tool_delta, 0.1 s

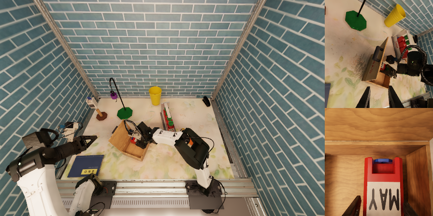R -158 764 325, -52 84 16, 32 2 95, 55. L -345 531 241, 42 57 71, 81 -58 -1, 26. Camera 801, 1 77 64, 100 -1 0

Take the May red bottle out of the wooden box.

R500504501498501501499 L500500500500500500500
